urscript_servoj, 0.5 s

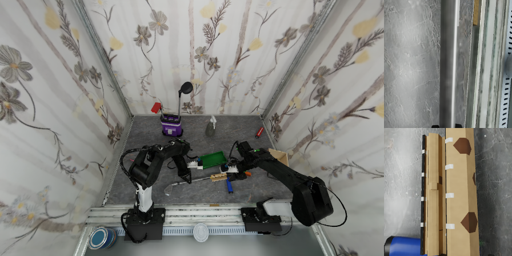R joints 19 77 48 -55 -28 -77, 187 -153 95, -9 48 -87, 99 15 -2, 54. L joints -32 110 69 -71 42 53, 164 75 76, -59 -40 -70, -75 -4 66, 11. Camera -112 73 897, 63 -2 -78, -1 -100 1
servoj([0.3379, 1.3408, 0.8429, -0.9597, -0.4926, -1.3418]) # right
rq_move(114) # right
servoj([-0.5632, 1.9126, 1.2079, -1.2325, 0.7263, 0.9325]) # left
rq_move(227) # left

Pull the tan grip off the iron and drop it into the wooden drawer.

servoj([0.3375, 1.3296, 0.8448, -0.9398, -0.4909, -1.3315]) # right
rq_move(112) # right
rq_move(255) # left
